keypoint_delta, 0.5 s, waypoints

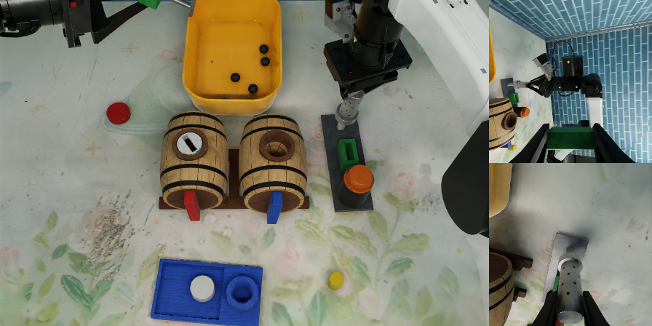R 160 617 444, -2 100 5, 95 1 32, 25. L -111 393 421, 92 18 35, 22 -97 -7, 44. Camera 730, 0 89 46, 100 0 0

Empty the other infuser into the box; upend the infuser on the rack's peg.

R497525507528501497481501480 L500500500490543503510458497
